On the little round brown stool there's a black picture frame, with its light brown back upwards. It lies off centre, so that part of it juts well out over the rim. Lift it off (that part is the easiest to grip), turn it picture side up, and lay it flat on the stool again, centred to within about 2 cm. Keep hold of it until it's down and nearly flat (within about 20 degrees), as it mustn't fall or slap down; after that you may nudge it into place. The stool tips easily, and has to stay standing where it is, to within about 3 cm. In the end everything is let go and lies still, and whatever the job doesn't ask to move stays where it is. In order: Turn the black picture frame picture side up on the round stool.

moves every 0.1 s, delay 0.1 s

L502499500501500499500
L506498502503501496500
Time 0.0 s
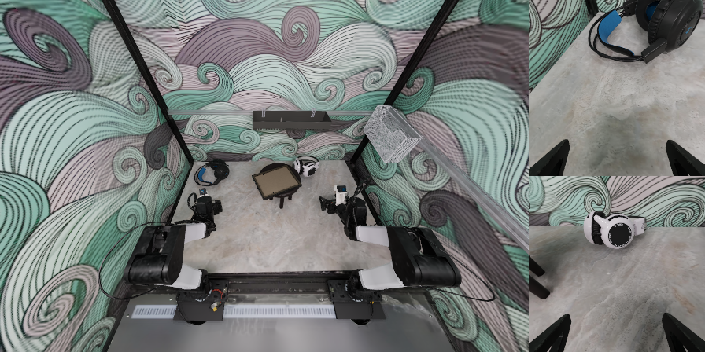C550 R584673362478537590598508520088 L424683358470554579595507532088

L513495504506501491500
L522491506509502485500
L532485508513503479500
L541479509516505474500
L547473509518505468500
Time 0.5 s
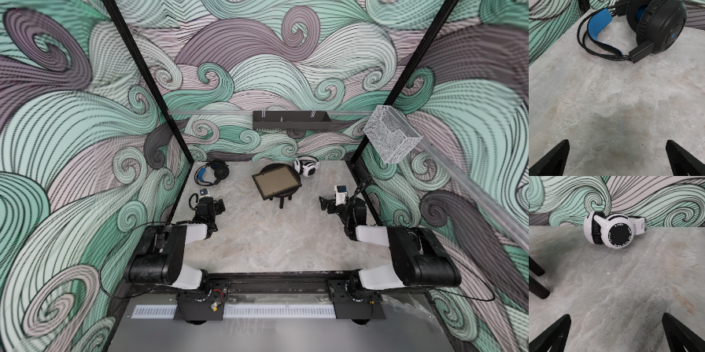C550 R584673362478537590598508520088 L430683358478553582595493530088

L552466508520507463500
L556462506519508459500
L560460502517510456500
L563458498515512454500
L564456492513514452500
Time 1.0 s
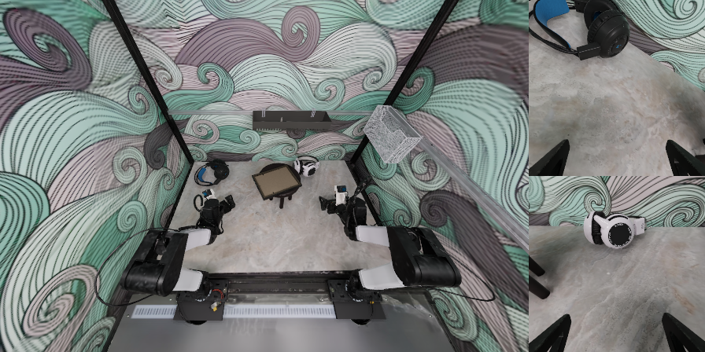C550 R584673362478537590598508520088 L447676360502543590586454520088

L562456487509515452500
L560454483507517453500
L558453479504518455500
L554455475502519457500
L549458473500519461500
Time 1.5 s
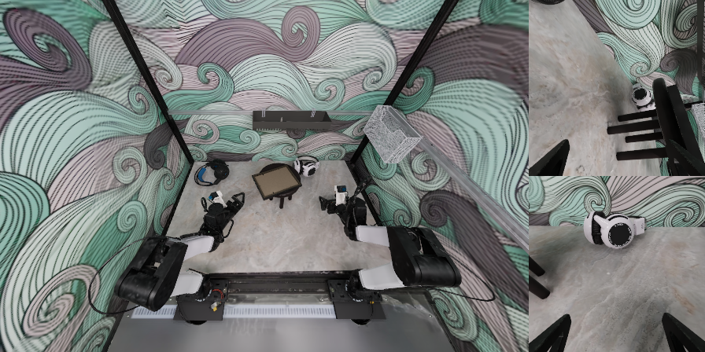C550 R584673362478537590598508520088 L472665354540524589546411504088

L543461473499519465500
L537463473498518469500
L530466475499516474500
L523470479500513479500
L516476485501510485500
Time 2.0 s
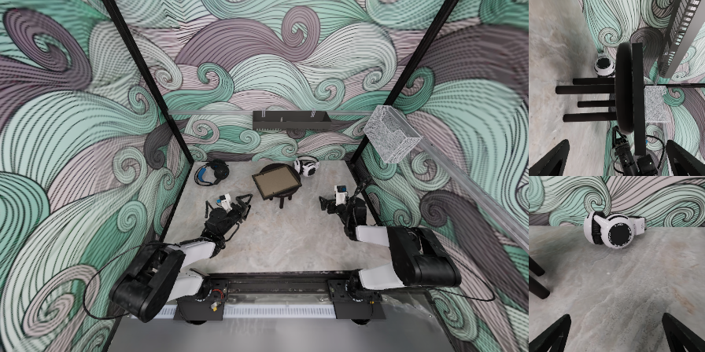C550 R584673362478537590598508520088 L485657346560511579513401504088

L510481490502507490500
L507483493503505494500
L505486494504503496500
L504486495504503497500
L504487496504502497500
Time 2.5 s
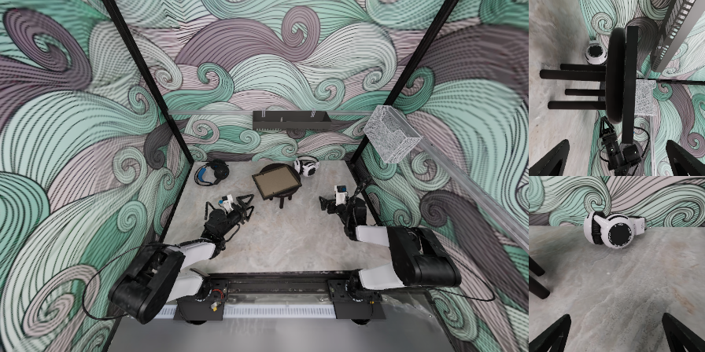C550 R584673362478537590598508520088 L488654343566506575503400506088

L503487496504502498500
L503489497504502498500
L502492498503501499500
L501497499
hold
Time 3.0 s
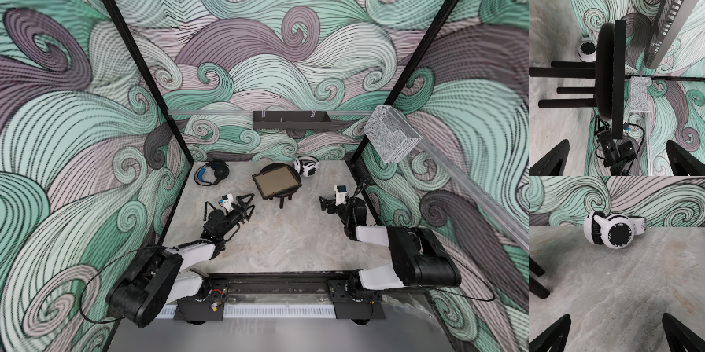C550 R584673362478537590598508520088 L489651342568502574500400503088

hold
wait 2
L513498506
L527496511
L525496513
L523495517501497500494
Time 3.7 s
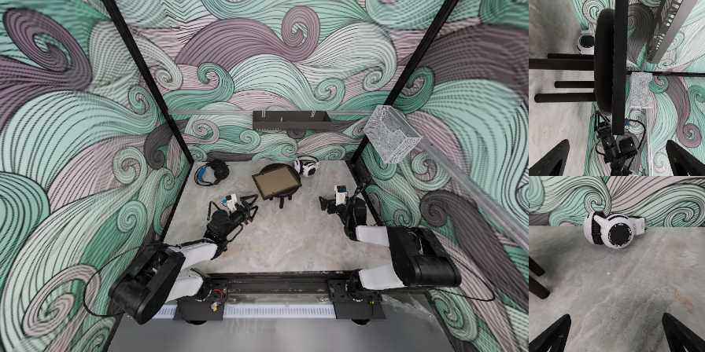C550 R584673362478537590598508520088 L495651341570503571501400503088

L521497517501495500494
L520498517501496500494
L514498518501496499500
L504496517502495499500
L501495513502496499500
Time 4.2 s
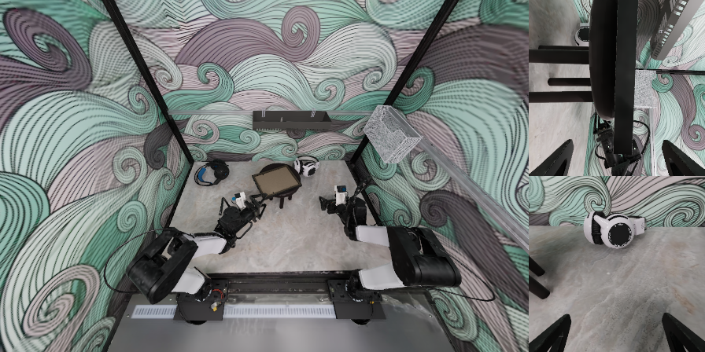C550 R584673362478537590598508520088 L503652344570504571502400504081

L501494510502497499460
L501494509502498499460
L501494509501498499460
L502495509501498500460
L501497507501498500468
